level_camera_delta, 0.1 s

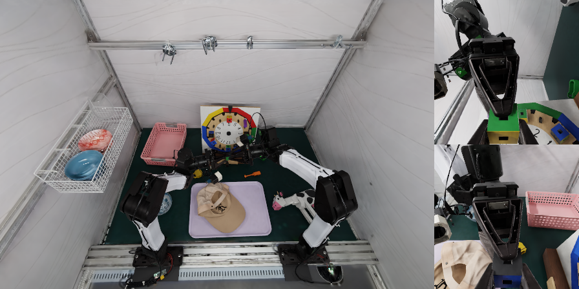R 65 640 469, -96 26 -2, -2 -1 100, 25. L 41 644 467, 98 -8 20, 8 100 1, 25. Camera 881, 0 77 64, 100 0 0

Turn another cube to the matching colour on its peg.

R500500500500500500513 L500500500500500500492
